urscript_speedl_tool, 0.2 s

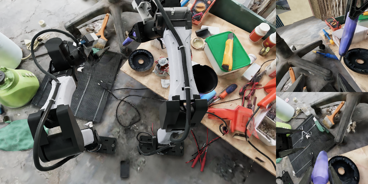R -11 555 423, -62 70 35, 75 39 54, 27. L -139 614 426, 75 14 65, 60 27 -75, 52. Camera 842, 1 94 33, 100 -1 0

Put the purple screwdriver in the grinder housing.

speedl(in_tool([-0.053, 0.007, -0.131, -0.40, 0.14, 0.21]), a=5) # right
rq_move(208) # right
speedl(in_tool([-0.045, -0.060, 0.000, 0.42, -0.31, -0.52]), a=5) # left
rq_move(111) # left
